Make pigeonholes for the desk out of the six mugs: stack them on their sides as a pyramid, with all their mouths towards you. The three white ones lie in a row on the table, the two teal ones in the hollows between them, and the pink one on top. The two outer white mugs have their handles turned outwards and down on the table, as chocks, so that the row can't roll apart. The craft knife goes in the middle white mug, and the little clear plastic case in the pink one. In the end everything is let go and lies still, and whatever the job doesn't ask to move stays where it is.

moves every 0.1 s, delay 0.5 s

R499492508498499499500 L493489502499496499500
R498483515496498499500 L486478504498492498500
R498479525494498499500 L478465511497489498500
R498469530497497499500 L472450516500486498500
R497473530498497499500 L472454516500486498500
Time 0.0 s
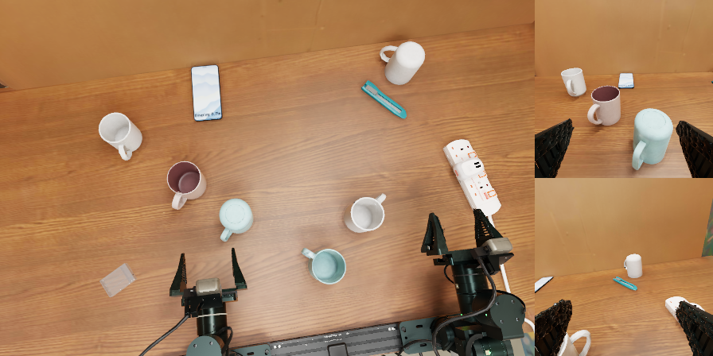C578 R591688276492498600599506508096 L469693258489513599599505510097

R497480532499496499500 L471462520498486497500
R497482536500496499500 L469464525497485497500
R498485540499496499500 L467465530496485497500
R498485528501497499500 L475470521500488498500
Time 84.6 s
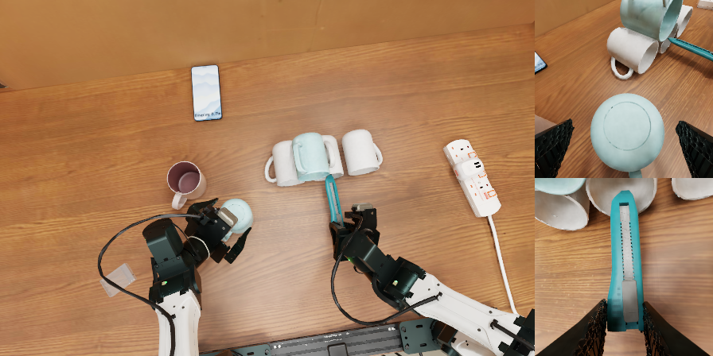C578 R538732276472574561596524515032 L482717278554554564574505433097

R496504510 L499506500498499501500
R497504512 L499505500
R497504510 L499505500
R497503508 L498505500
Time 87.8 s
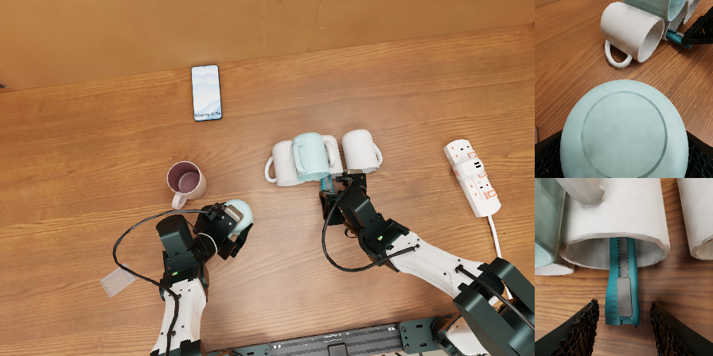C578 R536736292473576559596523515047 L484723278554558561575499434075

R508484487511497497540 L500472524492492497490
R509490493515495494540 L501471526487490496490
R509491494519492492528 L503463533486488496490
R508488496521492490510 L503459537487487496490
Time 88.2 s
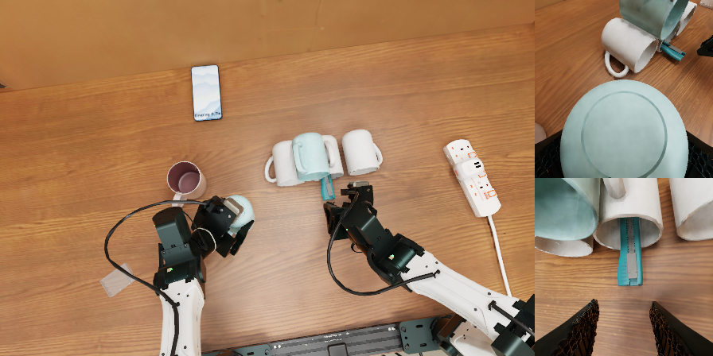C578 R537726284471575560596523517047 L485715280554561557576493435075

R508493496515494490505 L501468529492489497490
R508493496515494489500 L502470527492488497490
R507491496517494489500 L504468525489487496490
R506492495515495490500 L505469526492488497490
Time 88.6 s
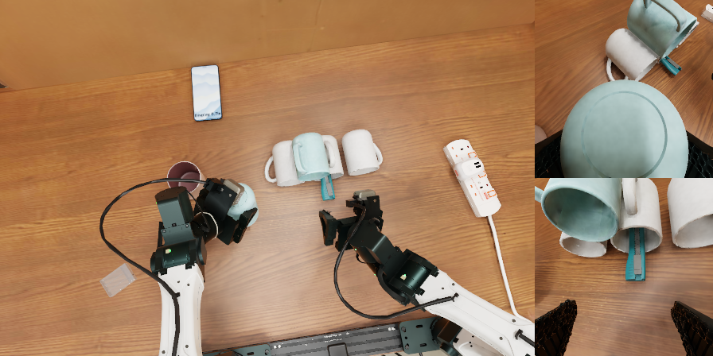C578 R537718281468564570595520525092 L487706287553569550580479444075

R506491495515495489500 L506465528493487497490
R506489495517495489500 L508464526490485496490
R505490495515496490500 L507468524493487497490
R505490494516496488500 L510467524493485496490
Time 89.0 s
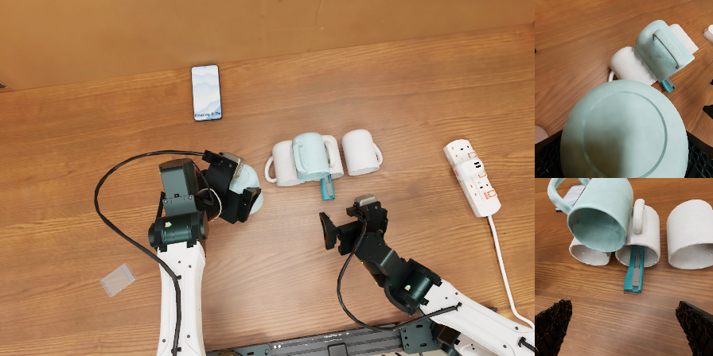C578 R538715281467553578594508534096 L489698294550574545584469456075

R504487493518495488500 L513466522491483495490
R505490493514496489500 L510472520494485496490
R505489492515496487500 L514473518494484496490
R503483491519496488500 L517473516491481495490
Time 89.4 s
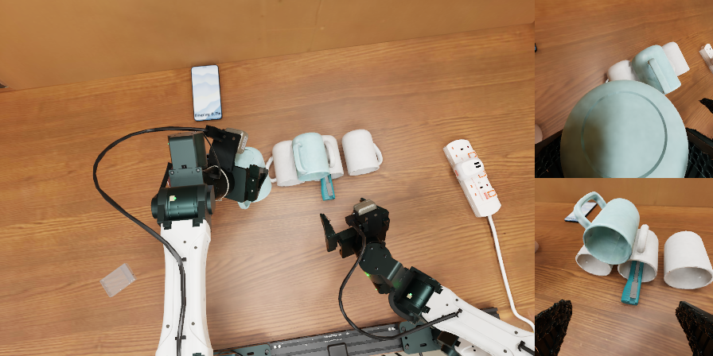C578 R538711281466542584592496539096 L492688302548577542587462469075

R501477488522495487500 L525474515489479494490
R502477487522495485500 L529476513489478493490
R501473488523496487500 L531484506488477494490
R500468488524495489500 L532490501488476494490
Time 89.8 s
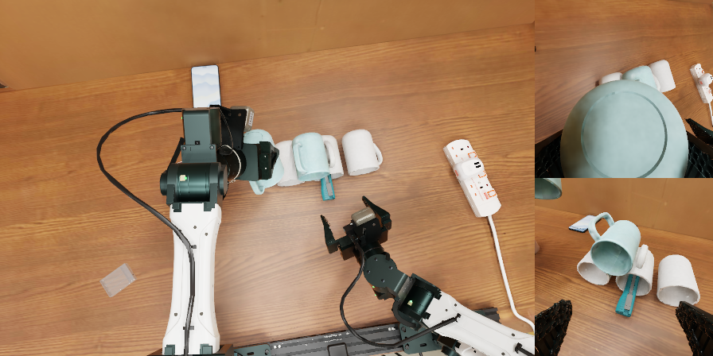C578 R538706281465532588590484541096 L496681306546579541589457483075

R501483490515497489500 L520495500491481496490
R500491494512497488500 L516500499492483498490
R500490496511497492500 L513504498493485499490
R499489498511497493500 L513506498494487500490
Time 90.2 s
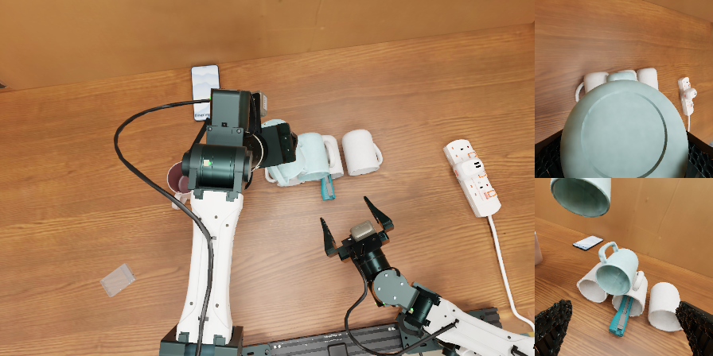C578 R536696279461512592586470540096 L506674309543582538588452503075

R498498498507497492500 L512505497495490500490
R496505502504497491500 L507508498495491500490
R496508505501498493500 L503510499495493501490
R495508507500498494500 L502511499496494502490
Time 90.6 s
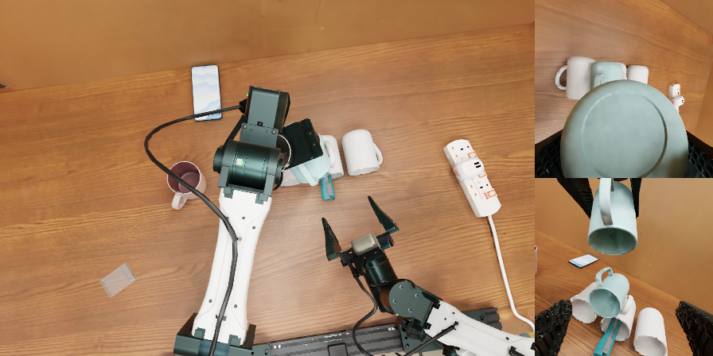C578 R535684278459493591584458534096 L515675308540585535583451525075

R493503507500498496500 L502511499496495502490
R492501507500498497500 L502512498496496502490
R492500507500498497500 L501512498497496502490
R493502507500498497500 L501513498496496502490
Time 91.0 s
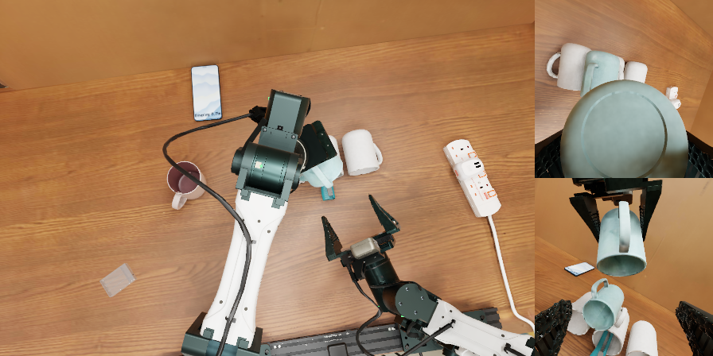C578 R535684279457491590580451533096 L520676306538586533581451533075

R494501506 L500509499498497502490
R494501503 L499505501
R495499501 L498504502
R496498501 L497503502
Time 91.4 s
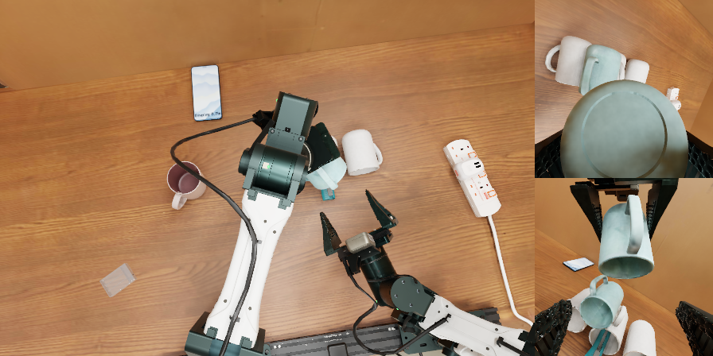C578 R534685281457492590579448533096 L521677305537587532580453536075

R496497500 L498503502
R497498501 L498503502
R498499500 L498502502
L499501501
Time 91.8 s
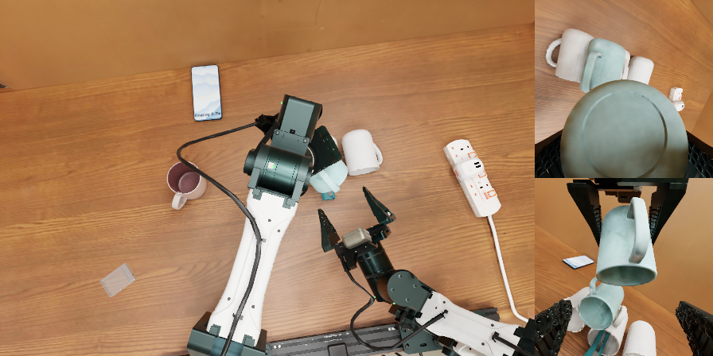C578 R533686282456493590577447534096 L522680304536588530580454539075

hold
hold
hold
hold
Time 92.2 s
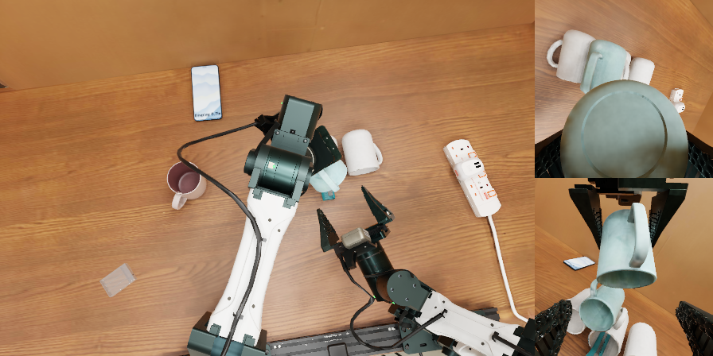C578 R532686282456493589577447534096 L521680304535589531580455540075

R494499511499500501500
R490499520499500502500
R490499519
R490500515
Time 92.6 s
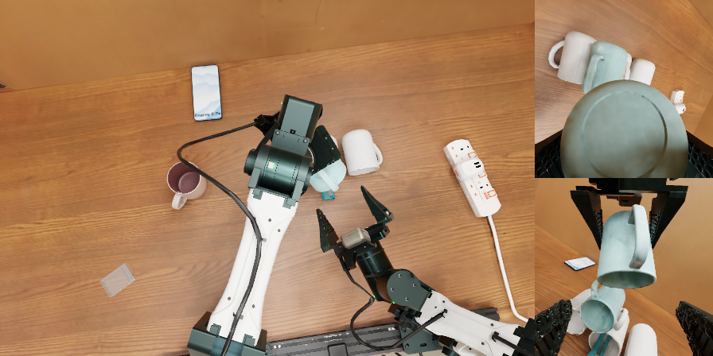C578 R532686282455493589577447535096 L521680305534589531580455540075

R491499514499499503500
R491500514
R493501512
R495500508
R495500507
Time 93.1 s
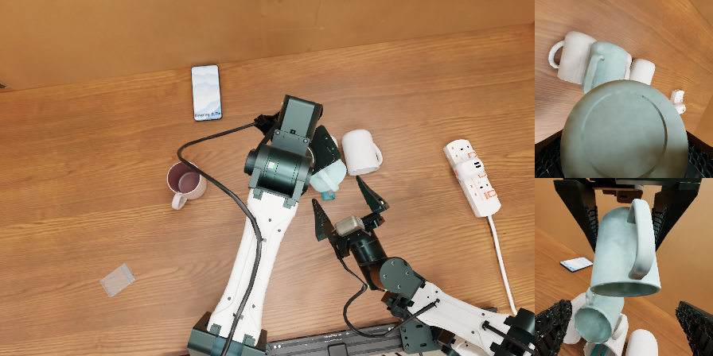C578 R530685288456493590577447534096 L521680305534589531580455540075

R495502506
R495502507499500500500
R496502507
R497501507
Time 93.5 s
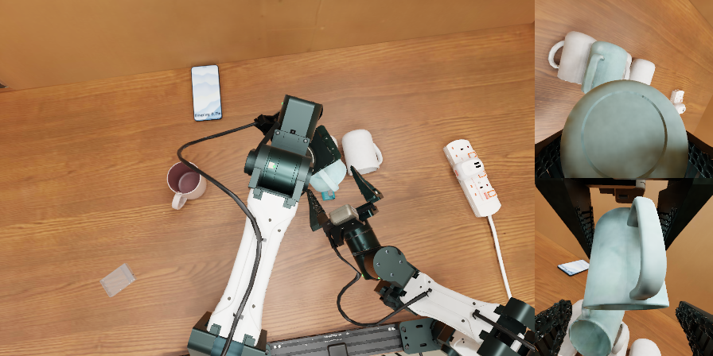C578 R527685293456493590578447534096 L521680305534589531580455540075

R498502504
R499503502
R500503500
R500502500
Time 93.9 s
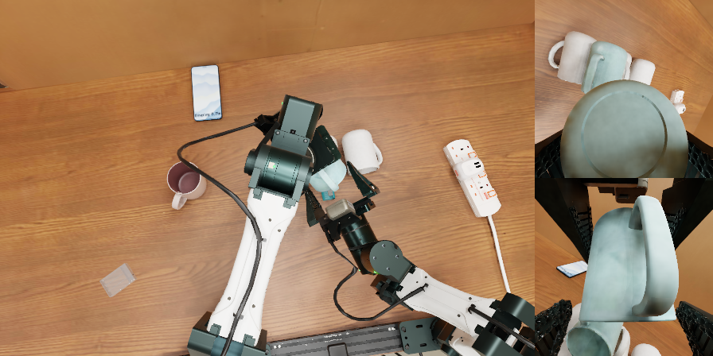C578 R525684295456493590578447534096 L521680305534589531580455540075

R500502500
hold
R500502500
hold
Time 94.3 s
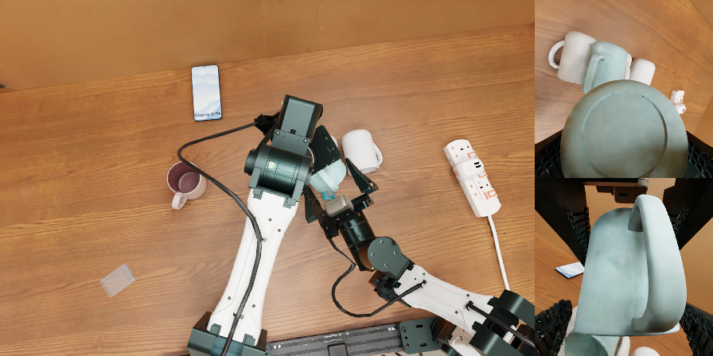C578 R525685296456493590578447534096 L521680305534589531580455540075

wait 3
R500501500500500500460
R500501500500500500460
R500500500500500500460
R500500500500499500460
R500500500500499499460
hold
